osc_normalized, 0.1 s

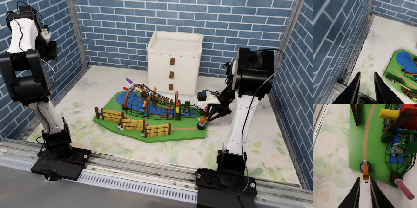R 275 -240 78, -16 47 -87, 95 30 -1, 22. L 261 446 288, 53 19 -82, 35 -94 1, 31. Camera -467 -153 704, 77 15 -62, 20 -98 0

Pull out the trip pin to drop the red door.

[0.026, -0.014, 0.051, -0.083, 0.033, -0.113, 0.36, 0.000, 0.000, 0.000, 0.000, 0.000, 0.000, 0.32]
